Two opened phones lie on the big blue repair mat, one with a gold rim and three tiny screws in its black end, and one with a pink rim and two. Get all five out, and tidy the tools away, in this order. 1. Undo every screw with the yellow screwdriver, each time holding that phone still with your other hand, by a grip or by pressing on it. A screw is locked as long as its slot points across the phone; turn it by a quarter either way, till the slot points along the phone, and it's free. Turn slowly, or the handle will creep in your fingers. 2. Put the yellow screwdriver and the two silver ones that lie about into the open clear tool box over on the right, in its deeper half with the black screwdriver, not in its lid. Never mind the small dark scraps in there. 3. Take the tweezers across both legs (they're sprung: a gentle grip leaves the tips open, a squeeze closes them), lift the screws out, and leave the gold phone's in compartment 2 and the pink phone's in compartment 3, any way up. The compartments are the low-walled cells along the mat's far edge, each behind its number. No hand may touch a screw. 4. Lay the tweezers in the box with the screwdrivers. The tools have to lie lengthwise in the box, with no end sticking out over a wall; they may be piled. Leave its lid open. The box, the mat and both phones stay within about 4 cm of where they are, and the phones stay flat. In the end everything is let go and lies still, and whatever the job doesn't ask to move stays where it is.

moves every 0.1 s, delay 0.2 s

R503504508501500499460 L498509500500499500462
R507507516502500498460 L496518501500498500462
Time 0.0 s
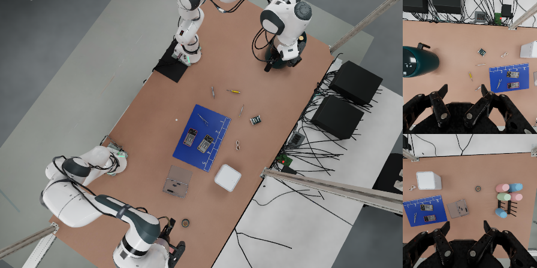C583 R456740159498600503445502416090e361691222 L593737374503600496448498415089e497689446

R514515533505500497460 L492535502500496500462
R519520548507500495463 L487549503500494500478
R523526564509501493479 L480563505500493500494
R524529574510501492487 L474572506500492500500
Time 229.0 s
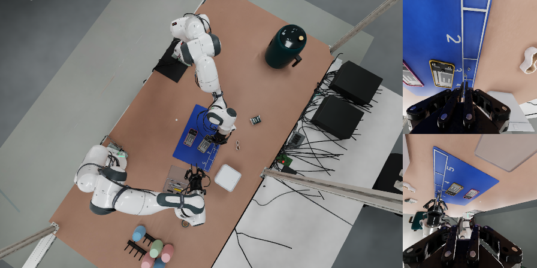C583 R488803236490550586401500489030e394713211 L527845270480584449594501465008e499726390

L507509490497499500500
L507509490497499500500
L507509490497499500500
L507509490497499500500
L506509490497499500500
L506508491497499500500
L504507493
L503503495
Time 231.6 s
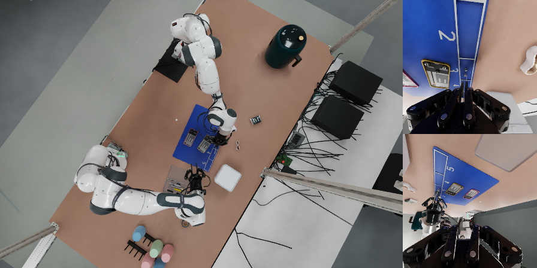C583 R488803236490550586401500489030e394713211 L528847268481582447594500466008e500728389

hold
hold
hold
hold
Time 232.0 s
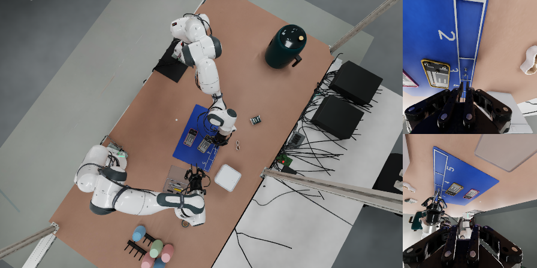C583 R488803236490550586401500489030e394713211 L528847268481582447594500466012e500728389

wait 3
L500498500
L500496500
L500492500
L500488500
L500482501
L500477503
L497479506502503500500
L493483509503507500500
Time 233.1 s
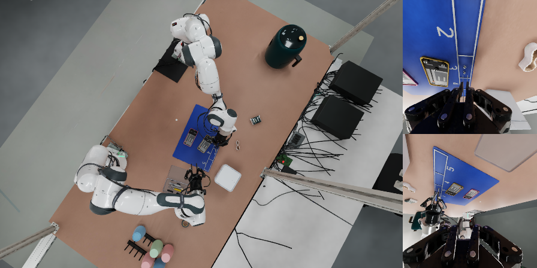C583 R488803236490550586401500489030e394713211 L529846266481582446594499466012e500728389

L487487513505514500500
L484490516506521499500
L481490517505527499500
L480489518504531499500
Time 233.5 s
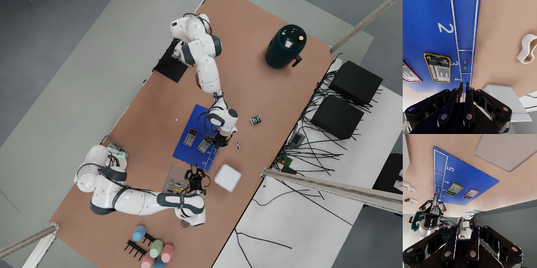C583 R488803236490550586401500489030e394713211 L527842266477582447591499459012e500726390

L479489519503533500500
L479491520502534501500
L482495520501532502500
L485501520501530502500
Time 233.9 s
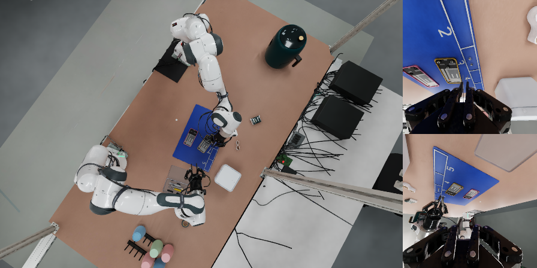C583 R488803236490550586401500489030e394713211 L520839269463583457575499434012e502726391

L490508518501525502500
L494512516501522502500
L496516515501514501500
L498518516502509500500
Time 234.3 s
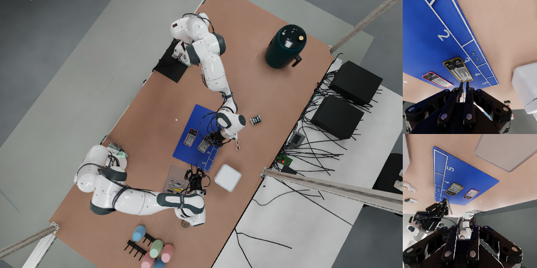C583 R488803236490550586401500489030e394713211 L516838273450580467553499415012e506728391

L498516516503505499500
L497513516504503499500
L497509515504502499500
L497508515504502499500
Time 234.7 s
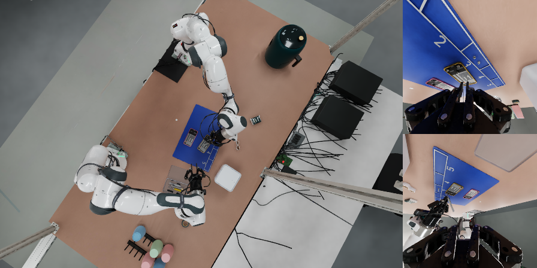C583 R488803236490550586401500489030e394713211 L515842275447579470546498411012e508731390

L498507516503502499500
L498508516503502499500
L499507515503501499500
L499506514503501499500
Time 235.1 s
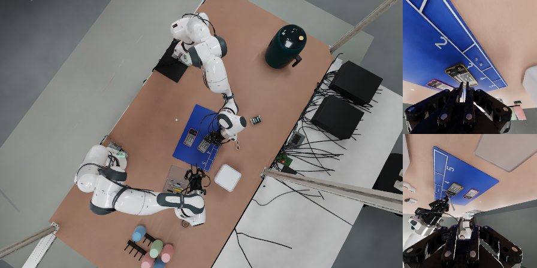C583 R488803236490550586401500489030e394713211 L515844276447579471545498411012e508731390

L499505513503501499500
L499504512503501499500
L499504512503500499500
L499505512503500499500
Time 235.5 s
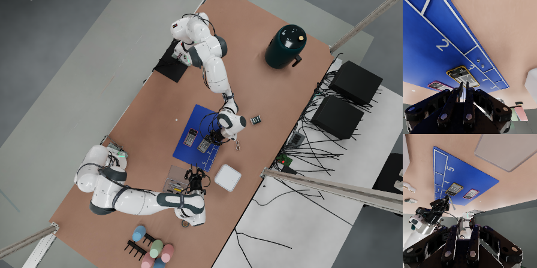C583 R488803236490550586401500489030e394713211 L515845277446580472545498411012e508731390

L499504512
L499504511
L499503511
L499502511
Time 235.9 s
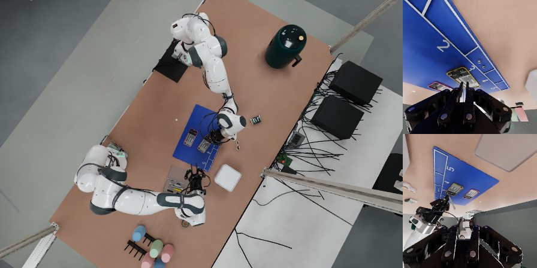C583 R488803236490550586401500489030e394713211 L515846278446580472545499411012e508731390

L499502510
L499502510
L499502510
L499502510
L499502510
L499501510
L500500508
L500498507
L501497505
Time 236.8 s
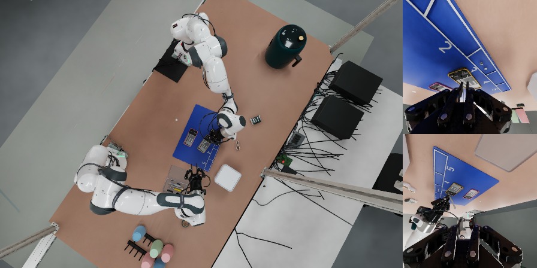C583 R488803236490550586401500489030e394713211 L514847279446580473545500411012e508731390

L501496505
L501496505
L500496505
L500496505
L500496505
L500496505
L501496505
L500497505
L500497504
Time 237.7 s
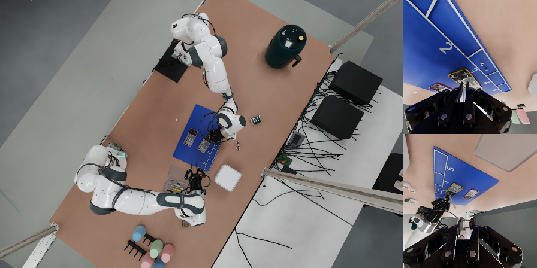C583 R488803236490550586401500489030e394713211 L514847279447580473545500411012e508731390

L500499503
L500500502
hold
hold
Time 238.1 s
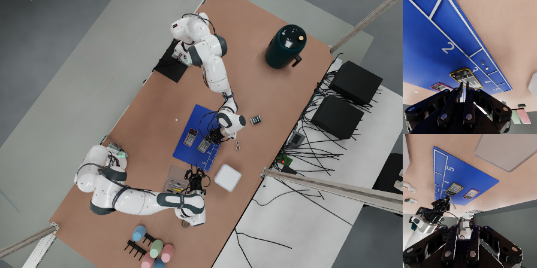C583 R488803236490550586401500489030e394713211 L514846280447580473544500410012e508730391

L502500502
L504500502
L506500502
L506501503
L506501503
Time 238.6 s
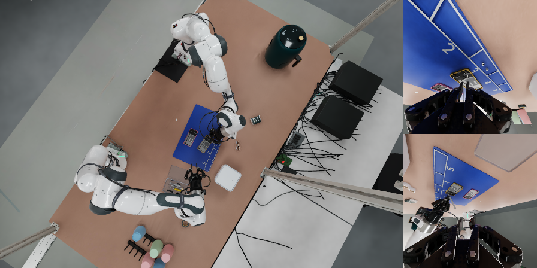C583 R488803236490550586401500489030e394713211 L515847280447581474544500410012e508730391

L506501503
L504501502
L502501501
hold
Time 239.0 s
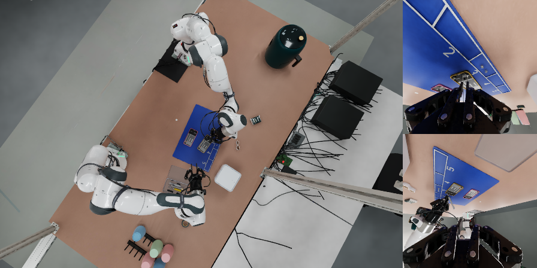C583 R488803236490550586401500489030e394713211 L517847281447581473545500411012e509730391

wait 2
L499501501500501500494
L499501501500501500494
L499501501500501500494
L499500500
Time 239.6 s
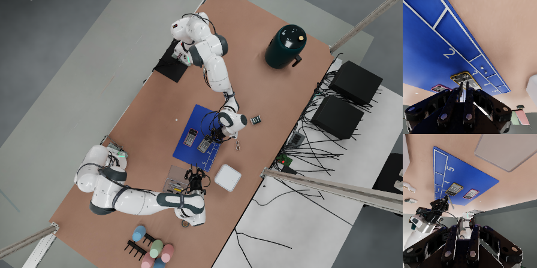C583 R488803236490550586401500489030e394713211 L517847281447581473545500411010e509730391

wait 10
L499499501
L499498502501500501500
L500497502
L500495502
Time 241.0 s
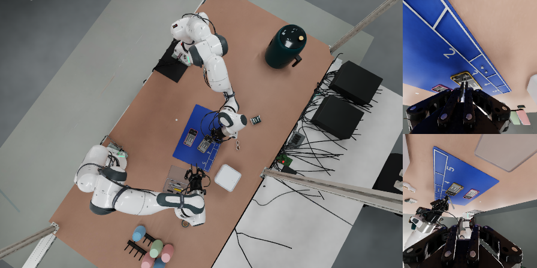C583 R488803236490550586401500489030e394713211 L517847282447581474544500410008e509730391

L501493502
L502491501
L502488501
L503486501
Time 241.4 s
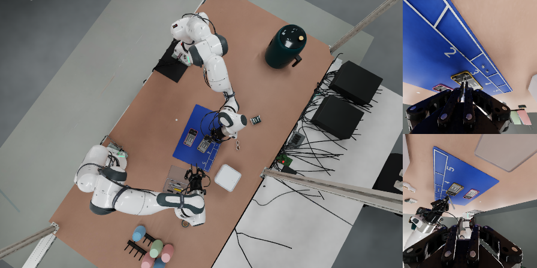C583 R488803236490550586401500489030e394713211 L516846282447580474544500410008e509730392

L503482500
L504480500
L503484500
L503490500
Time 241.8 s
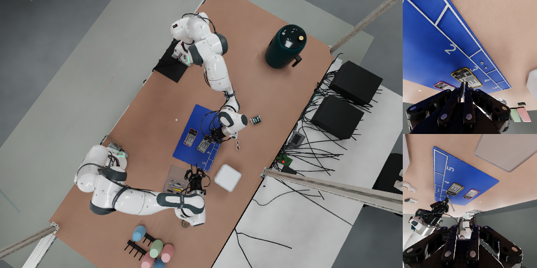C583 R488803236490550586401500489030e394713211 L516843281446580474543500410008e509728392

L503495501
L503499501
L503499502
L503499501
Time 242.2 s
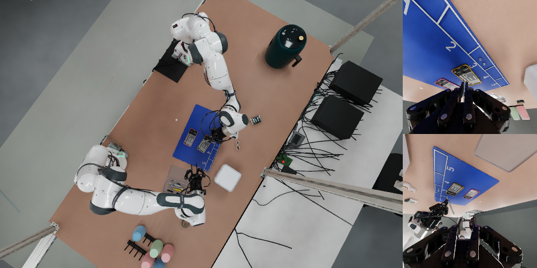C583 R488803236490550586401500489030e394713211 L516840281446580474543499410008e509727393

L502499501
L502499501
L502499501
L502499501
L502499501
L502499501
L502499501
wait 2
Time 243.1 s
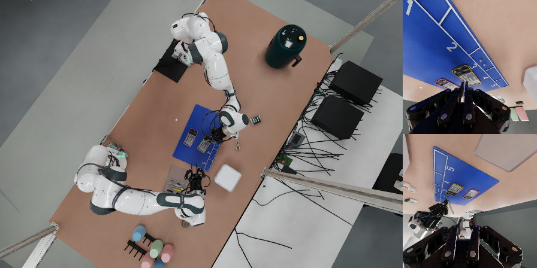C583 R488803236490550586401500489030e394713211 L517840281446580474544501410008e509727393

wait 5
L505497504500497499500
L510494507500493499500
L522492515500486498500
L532492520500480498500
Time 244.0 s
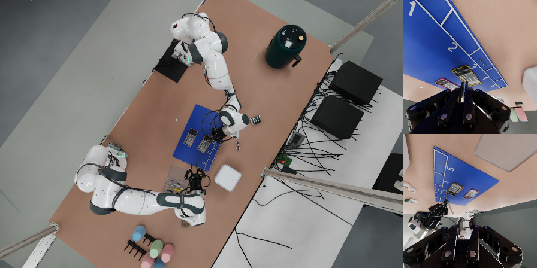C583 R488803236490550586401500489030e394713211 L518839282447581474545501411008e508726394

L541494528499473499500
L547497533498468500500
L545504534498469501500
L539510532497471501500
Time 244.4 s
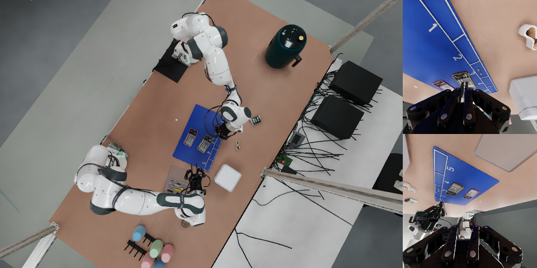C583 R488803236490550586401500489030e394713211 L528838287455583466561501421008e508720397

L524515521497477501500
L512519510497481501500
L502516502497489501500
L499512497497494500500
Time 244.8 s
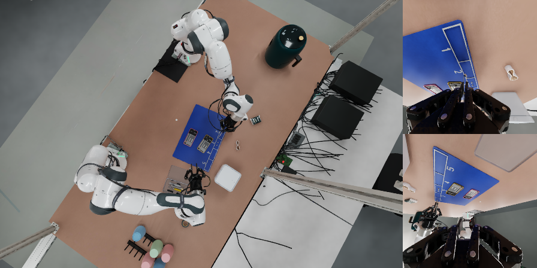C583 R488803236490550586401500489030e394713211 L540841296465582455581501441008e508715402

L501510495497497499500
L504509494497498499500
L505510494497498499500
L505511494497498499500
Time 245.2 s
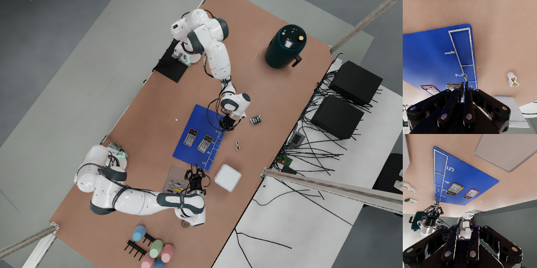C583 R488803236490550586401500489030e394713211 L539844297467582453584503446008e508715402

L505512494497498499500
L505512494496499499500
L505510494496499499500
L505509493496499499500
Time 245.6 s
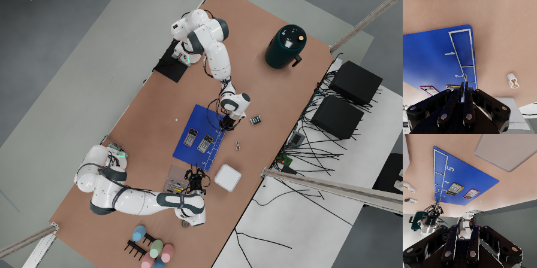C583 R488803236490550586401500489030e394713211 L539845297468582453585503447008e508715402

L505507493497499499500
L505506493497499499500
L505506493497499499500
L505506493497499499500
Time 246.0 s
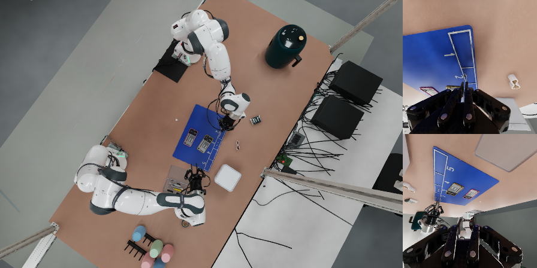C583 R488803236490550586401500489030e394713211 L539846298467582453584503446008e509715402

L505506493497499499500
L505506493497499499500
L505506493497499499500
L504505494
L503503495
L502500495
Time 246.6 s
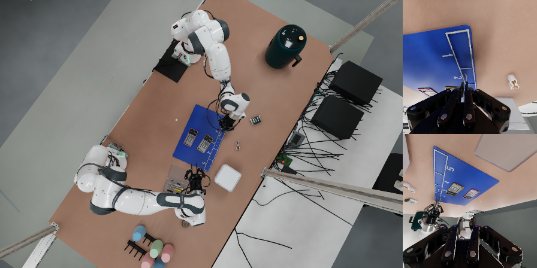C583 R488803236490550586401500489030e394713211 L539847297468581451585501447008e509716402

L502499495
L502499496
L501500497
L501500498
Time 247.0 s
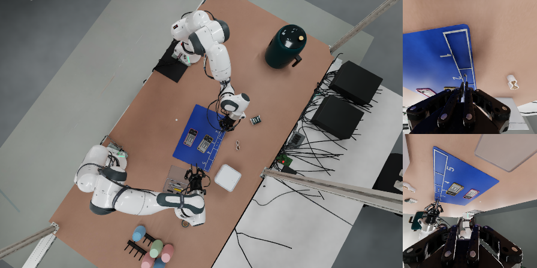C583 R488803236490550586401500489030e394713211 L540847296468581450585500447008e510717401

L501501498
L501501498
L501501498
L501500498
L501500498
L501500498
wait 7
L500500500500500500505
L500500500500500500505
L500500500500500500505
hold
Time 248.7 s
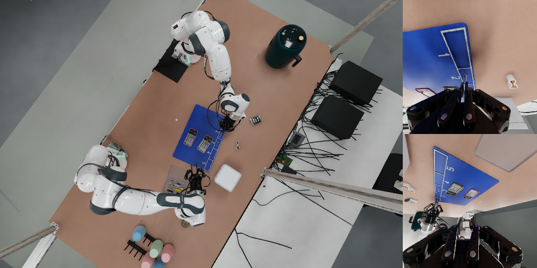C583 R488803236490550586401500489030e394713211 L540847296469581450585500447010e510717401

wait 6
L500498500
L500496500
L500492500
L500488501
L499482502
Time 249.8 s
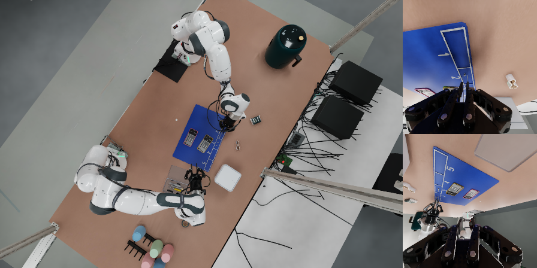C583 R488803236490550586401500489030e394713211 L540847295469581450585500447013e510717401

L498476503
L491478501502503500500
L482481499503507500500
L466485494504515501500
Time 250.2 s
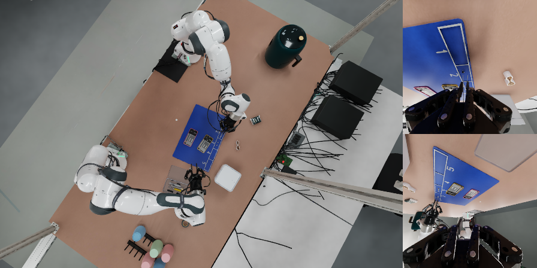C583 R488803236490550586401500489030e394713211 L541844294469580449585498447013e510716401

L454488488504522501500
L443488480504528501500
L437490474503533501500
L440495473502532501500
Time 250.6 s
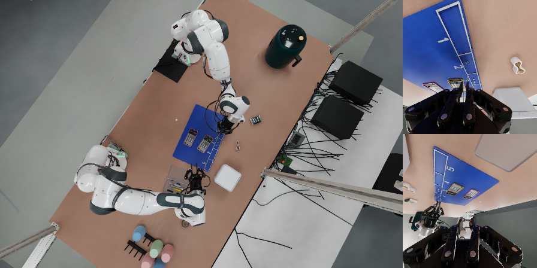C583 R488803236490550586401500489030e394713211 L532840291462580454575498434013e508716401

L445500475501531501500
L457510485501524501500
L467517495502518501500
L481521507503512500500
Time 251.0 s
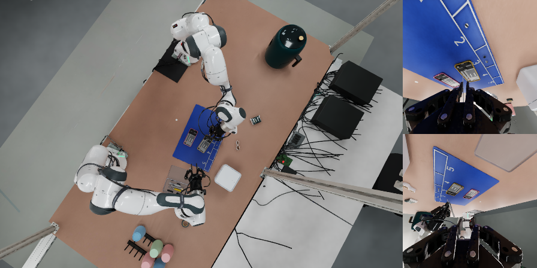C583 R488803236490550586401500489030e394713211 L513836282448578467552498415013e506720397

L490521515503507499500
L496516517503505499500
L498511517503503499500
L499508516503503499500
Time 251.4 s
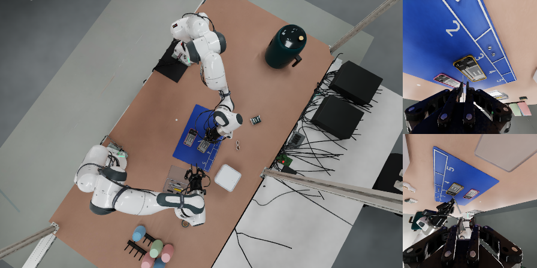C583 R488803236490550586401500489030e394713211 L506841281443577472543498410013e506725393

L499507516503502499500
L499506515503502499500
L499506515503501499500
L499506514503501499500
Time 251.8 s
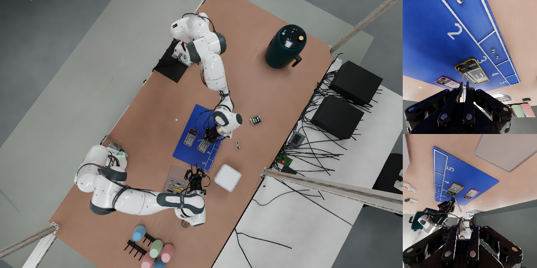C583 R488803236490550586401500489030e394713211 L506844282443578473542499409013e506726393

L499505513502501498500
L500504512
L500504511
L499503511
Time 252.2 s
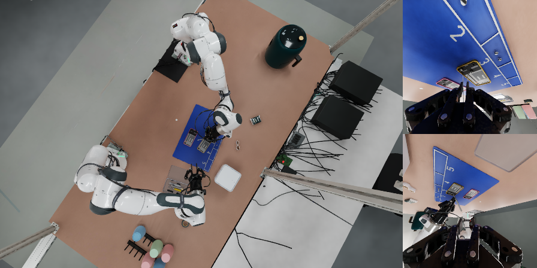C583 R488803236490550586401500489030e394713211 L506845284443578473541499409013e506726393

L498503511
L498502511
L498501510
L498500509
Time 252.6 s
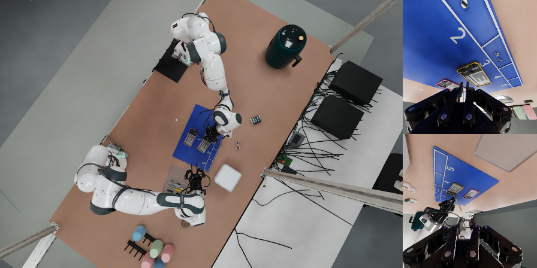C583 R488803236490550586401500489030e394713211 L506846284443578473541499409013e506726393

L498500509
L498500509
L498500509
L498500509
L498500509
L498500508
L499498507
L499497506
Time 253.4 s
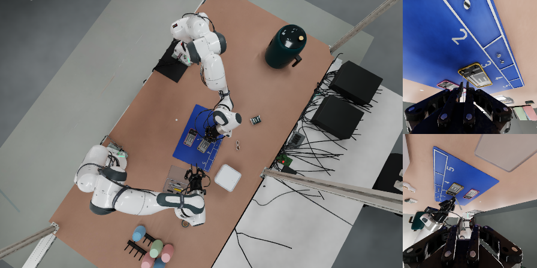C583 R488803236490550586401500489030e394713211 L506847285443578474541499409013e506726393

L500496504
L500496504
L500497504
L500497504
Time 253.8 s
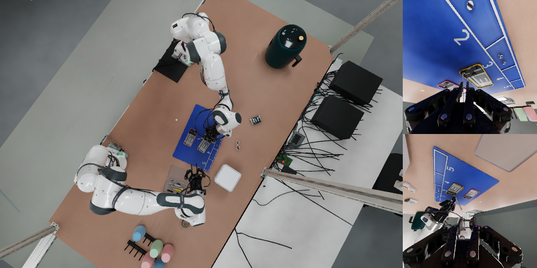C583 R488803236490550586401500489030e394713211 L506847286443578474541500409013e506725393

L500497504
L500497504
L500497504
L500498503
L500500503
L500501502
L501502501
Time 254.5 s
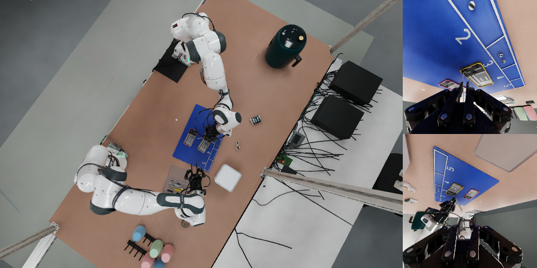C583 R488803236490550586401500489030e394713211 L505846286443578474541499409013e506724394

L501502501
hold
hold
hold
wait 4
